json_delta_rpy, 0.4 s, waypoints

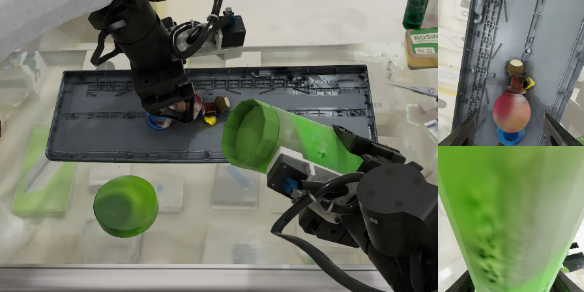R 280 -88 89, 87 37 -33, 49 -51 71, 72. L 414 93 50, 6 -25 -97, -97 -24 0, 72. Camera -110 -21 694, 56 7 -82, 3 -100 -7

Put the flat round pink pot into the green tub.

{"right": {"position": {"x": 0.7, "y": 0.8, "z": 1.4}, "rotation": {"roll": 0.2, "pitch": -0.1, "yaw": 0.0}, "grip": 0.67}, "left": {"position": {"x": -0.8, "y": 2.0, "z": -11.4}, "rotation": {"roll": 1.0, "pitch": 1.2, "yaw": 1.0}, "grip": 0.77}}
